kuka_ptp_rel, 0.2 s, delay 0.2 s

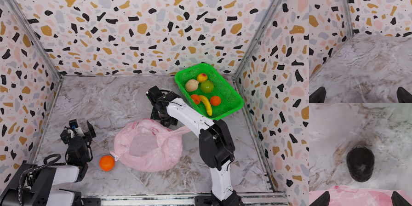R joints 35 118 99 -61 12 50, 376 -86 100, 25 -9 -96, -28 -96 1, 84. L joints -10 82 8 62 -31 0, 332 335 122, 91 37 -18, 36 -93 -9, 94. Camera -82 -14 924, 56 -2 -83, -2 -100 1

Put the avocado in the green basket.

R: PTP_REL {A1 -0.88, A2 2.71, A3 -1.85, A4 4.58, A5 0.32, A6 0.09}
R: GRIP(85.1)
